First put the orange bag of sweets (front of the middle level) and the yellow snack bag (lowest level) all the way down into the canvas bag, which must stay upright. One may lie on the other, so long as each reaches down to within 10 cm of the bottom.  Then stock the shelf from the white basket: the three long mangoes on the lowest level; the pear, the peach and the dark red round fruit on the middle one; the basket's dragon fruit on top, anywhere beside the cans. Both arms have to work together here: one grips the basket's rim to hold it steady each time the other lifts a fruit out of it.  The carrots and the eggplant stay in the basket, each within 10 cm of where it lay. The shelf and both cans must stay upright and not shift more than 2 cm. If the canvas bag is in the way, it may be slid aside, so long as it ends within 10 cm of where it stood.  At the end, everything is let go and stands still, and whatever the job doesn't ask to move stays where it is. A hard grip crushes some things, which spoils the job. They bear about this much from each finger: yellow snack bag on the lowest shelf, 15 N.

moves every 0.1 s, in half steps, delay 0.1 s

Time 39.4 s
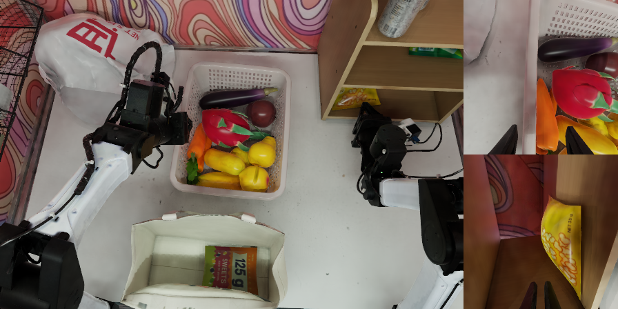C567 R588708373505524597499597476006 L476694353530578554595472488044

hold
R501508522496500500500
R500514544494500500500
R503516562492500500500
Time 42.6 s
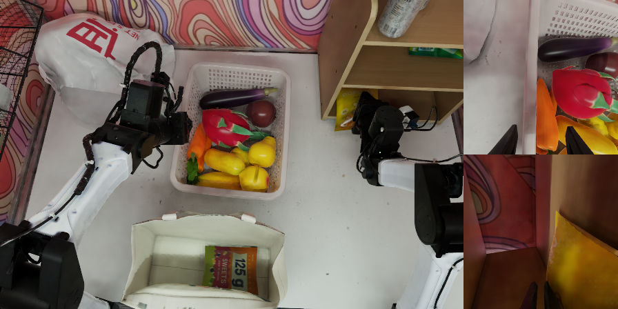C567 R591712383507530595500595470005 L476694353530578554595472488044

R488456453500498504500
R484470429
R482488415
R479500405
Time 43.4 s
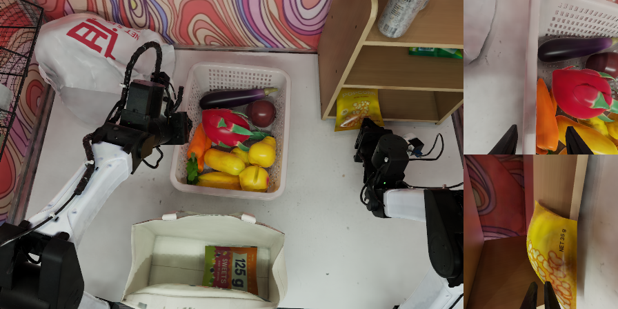C567 R589713364507534594501594466006 L476694353530578554595472488044

R483498449502498506500
R486508457500498504519
R484506469502498506519
R487500479502498506510
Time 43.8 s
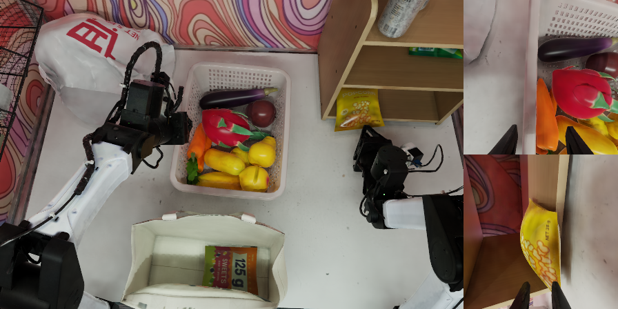C567 R589715358507534594501594466023 L476694353530578554595472488044

R487506481500498506519
R487516481498498504519
R487520481496498504510
R487528479494498504514
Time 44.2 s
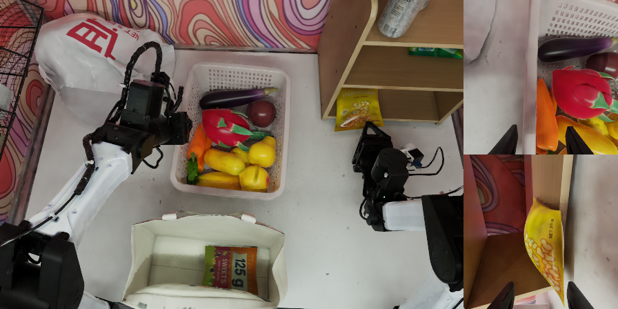C567 R588713358507531595501595469046 L476694353530578554595472488044

R487534479492498504514
R489538477490498505508
R487532479492498504500
R487524479492498504500
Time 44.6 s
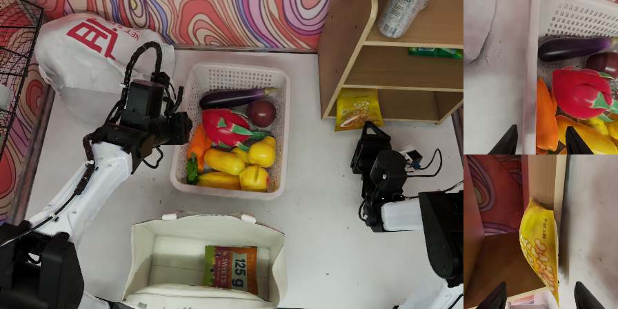C567 R588716358507532595501595468059 L476694353530578554595472488044

R487520481494498504500
R489520481494498504500
R489520481494498504500
R489520481492498504500
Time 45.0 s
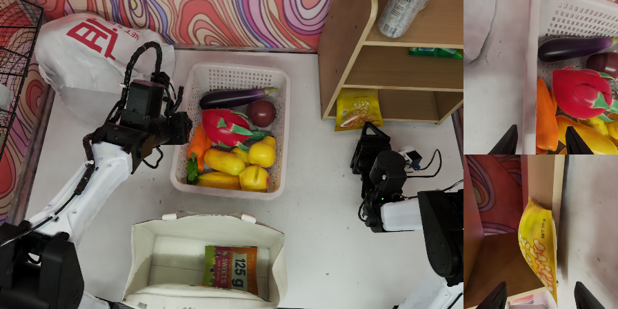C567 R588716357507532595501595468059 L476694353530578554595472488044

R489518485494500504500
R493510490
R498506496
R502504498
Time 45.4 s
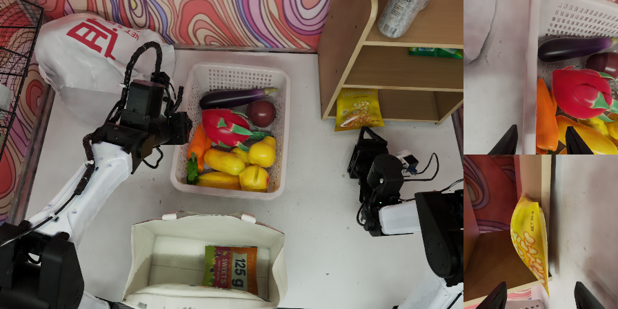C567 R587718355505534594499594466059 L476694353530578554595472488044

hold
hold
R503500512502500500500
R503498524508498500500
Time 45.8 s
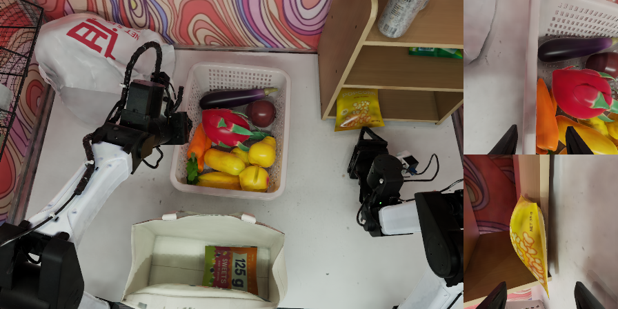C567 R587718355506534594499594466059 L476694353530578554595472488044

R504498536510498499500
R504488546514498499500
R503476552516498499500
R503478550516498497500
